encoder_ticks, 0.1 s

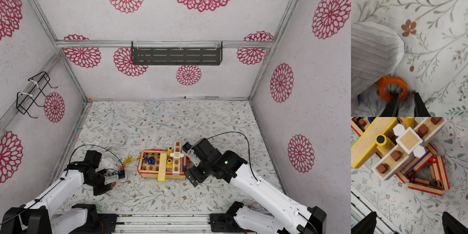R joints 43 60 56 -61 -1 0, 172 -139 172, 32 30 -90, 69 -72 0, 91. L joints -3 63 26 -48 12 68, 153 264 21, 10 -20 -98, -95 -32 -3, 21. Camera -130 -65 890, 63 1 -77, 0 -100 -1
2538,2732,2684,1358,2040,2047,91,2019,2764,2348,1502,2181,2819,21

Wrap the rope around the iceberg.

2538,2732,2684,1358,2040,2047,91,2013,2771,2326,1546,2182,2812,21
